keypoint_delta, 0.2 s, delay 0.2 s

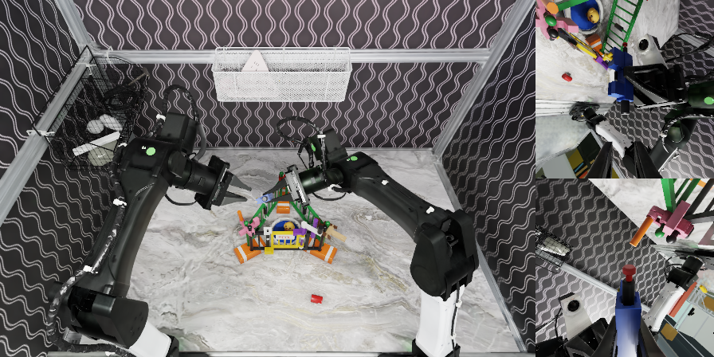R 0 636 460, -92 35 -17, 36 55 -75, 16. L -57 560 417, 75 64 15, 41 -63 66, 22. Camera 891, -1 78 63, 100 1 0

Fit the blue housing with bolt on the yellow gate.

R500500501505510491495494513 L500501502500498495504493501
